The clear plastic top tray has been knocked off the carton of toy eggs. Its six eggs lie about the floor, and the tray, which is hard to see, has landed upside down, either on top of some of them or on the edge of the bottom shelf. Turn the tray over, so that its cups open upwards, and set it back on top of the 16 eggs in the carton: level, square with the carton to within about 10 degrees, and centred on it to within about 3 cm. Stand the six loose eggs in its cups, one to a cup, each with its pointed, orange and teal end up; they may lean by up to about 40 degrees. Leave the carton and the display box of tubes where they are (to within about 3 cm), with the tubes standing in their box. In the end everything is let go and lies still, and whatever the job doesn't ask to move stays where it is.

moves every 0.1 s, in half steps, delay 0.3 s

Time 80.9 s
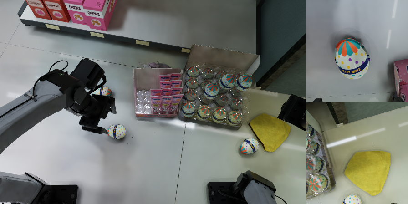C567 R605640306527584548588499452066 L474674309541591489529499596072

L500574471486484507500
L499564478486488507500
L497566477486492507500
L493554477486494507500
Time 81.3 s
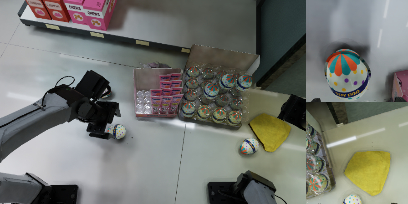C567 R605640306527584548588499452066 L478683308544590495521495598074

L488542477488494508500
L488534479489494506500
L487532481490496507500
L487530481490496507500
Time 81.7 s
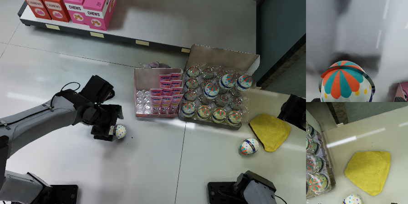C567 R605640306526584548588499452066 L479688308544590495519497598074

L489530482490496507500
L490526484491498505500
L493516490495498502500
L497506497
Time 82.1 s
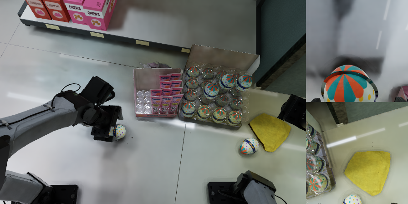C567 R605640306526584548588499452066 L479689307543590494518498598074

hold
hold
hold
L500500500500500500494
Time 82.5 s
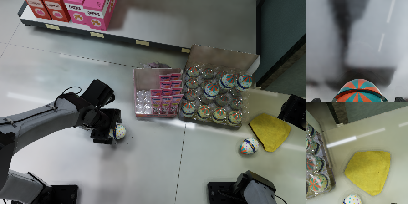C567 R605640306526584548588499452066 L478692305541591492517501599074

L500500500500500500494
L500500500500500500488
L500500500500500500488
L500500500500500500488
L500500500500500500488
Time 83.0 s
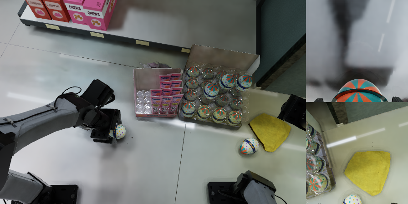C567 R605640306526584548588499452066 L478692305541591492517501599066

L500500500500500500488
L500500500500500500488
L500500500500500500488
L500500500500500500494
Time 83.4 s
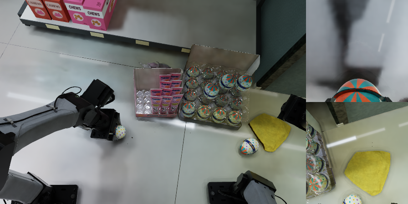C567 R605640306526584548588499452066 L478692305541591492517501599048

L500500500500500500494
L500500500500500500494
L500500500500500500504
hold
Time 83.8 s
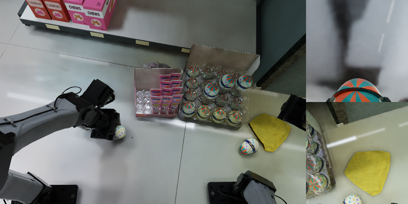C567 R605640306526584548588499452066 L478692305541591492517501599047

hold
L495480502
L492458503
L513426499519514502500
L541396506541528501500
L573376513568546500500
L587376511580556503500
L589388512585560510500
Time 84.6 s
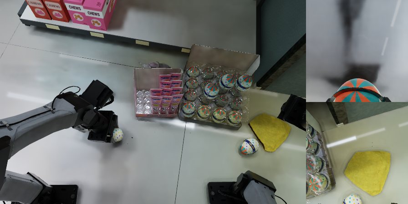C567 R605640306526584548588499452066 L476690302538592488517506598047

L589394516588560514500
L595396528591560517500
L602392537593560518500
L606398541595558523500
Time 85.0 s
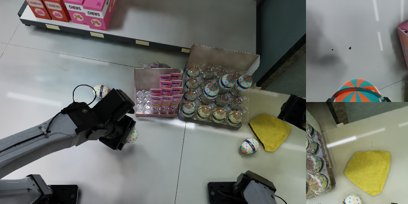C567 R605640306526584548588499452066 L491674299536593511549472583047

L606410541593558531500
L607414544594554540500
L610412548595552543500
L613414551596546550500
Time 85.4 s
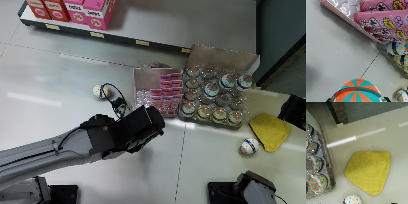C567 R605640306526584548588499452066 L509663300537585537574449544047

L613416551597542557500
L619432562597530561500
L618446573597520563500
L600482589583500555500
